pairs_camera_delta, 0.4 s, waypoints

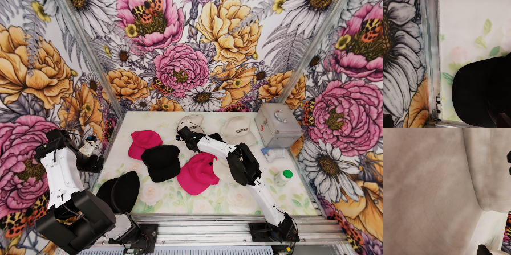R 31 75 936, 16 -7 99, 19 -98 -10, 56. L -452 173 651, -20 44 88, 98 15 15, 92. Camera 795, 0 -64 -76

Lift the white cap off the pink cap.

R: position x=-2 y=-7 z=+1 rotation rx=+0.7 ry=+0.0 rz=-0.3 grip=-36 | L: position x=-18 y=-38 z=-6 rotation rx=+8.4 ry=-5.9 rz=+4.8 grip=+1
